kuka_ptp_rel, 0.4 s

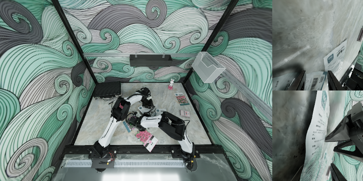R joints 62 125 71 -41 60 4, 290 -56 26, 76 -44 -48, 43 -21 88, 38. L joints -37 142 115 -45 37 -29, 368 -99 26, -18 -63 -76, -17 -74 65, 37. Camera -54 60 795, 64 0 -77, 0 -100 0

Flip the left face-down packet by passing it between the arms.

R: PTP_REL {A1 -0.10, A2 0.41, A3 0.38, A4 -0.46, A5 -0.13, A6 0.49}
R: GRIP(38.1)
L: PTP_REL {A1 0.04, A2 0.00, A3 0.00, A4 -0.15, A5 0.04, A6 0.01}
L: GRIP(38.2)
